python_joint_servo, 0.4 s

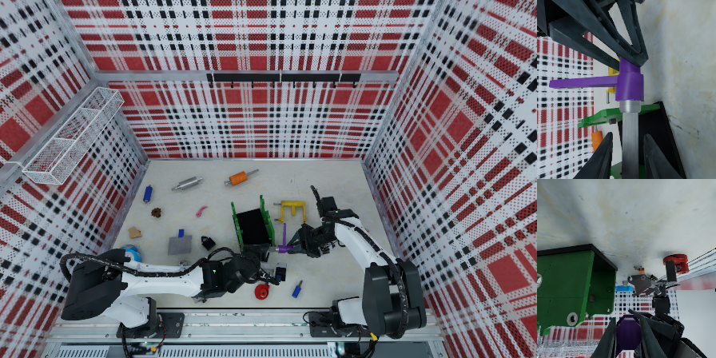R joints 8 78 49 -55 -46 97, 207 -151 116, -4 72 -69, -100 -7 -1, 20. L joints -74 89 44 11 -32 54, 197 -67 126, 69 -54 -48, -54 4 -84, 28. Camera -124 -71 879, 65 0 -76, 0 -100 0
right.servo_j([0.147, 1.367, 0.858, -0.968, -0.801, 1.687])
right.gripper.move(0.020)
left.servo_j([-1.288, 1.546, 0.768, 0.192, -0.553, 0.942])
left.gripper.move(0.028)

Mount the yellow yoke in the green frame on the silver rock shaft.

right.gripper.move(0.000)
left.servo_j([-1.288, 1.545, 0.768, 0.198, -0.556, 0.942])
